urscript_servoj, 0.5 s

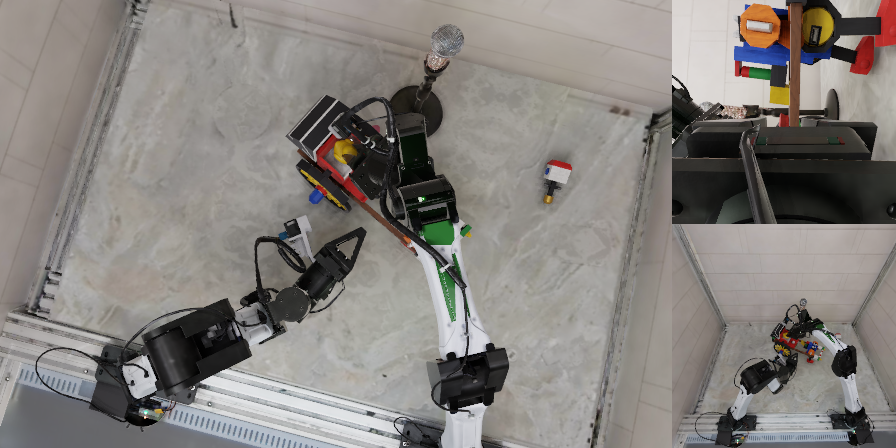R joints 26 131 126 -49 -24 -27, 488 18 183, 30 61 -73, -89 46 1, 21. L joints -50 123 40 83 -23 -89, 357 -29 120, 88 -48 1, 1 0 -100, 30. Camera 236 -15 1139, 13 3 -99, 24 -97 0
servoj([0.4567, 2.2865, 2.2040, -0.8482, -0.4196, -0.4757]) # right
rq_move(195) # right
servoj([-0.8799, 2.1431, 0.6989, 1.4571, -0.3933, -1.5513]) # left
rq_move(171) # left

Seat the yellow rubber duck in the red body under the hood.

servoj([0.4576, 2.2666, 2.1519, -0.8021, -0.4179, -0.4769]) # right
rq_move(198) # right
